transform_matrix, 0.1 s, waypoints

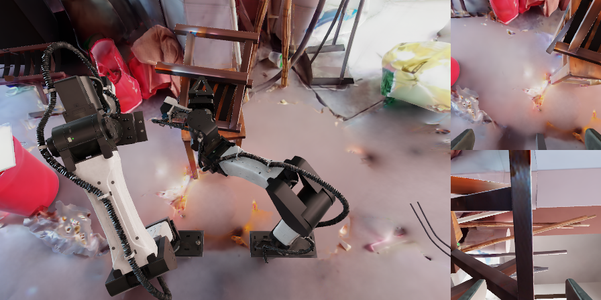R 395 73 231, 100 4 3, -3 -3 100, 68. L 224 264 284, 57 16 -80, 20 -98 -5, 94. Camera -108 -1 821, 45 1 -89, 1 -100 0
right matrix: -0.037 -0.026 0.999 0.395 0.999 -0.031 0.036 0.073 0.030 0.999 0.027 0.231; gripper: 0.068
left matrix: 0.795 0.204 0.571 0.224 0.134 -0.977 0.163 0.264 0.591 -0.053 -0.805 0.284; gripper: 0.094

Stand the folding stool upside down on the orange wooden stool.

right matrix: -0.069 0.008 0.998 0.389 0.998 0.002 0.069 0.075 -0.001 1.000 -0.008 0.230; gripper: 0.069
left matrix: 0.797 0.201 0.570 0.224 0.130 -0.978 0.163 0.263 0.590 -0.056 -0.806 0.284
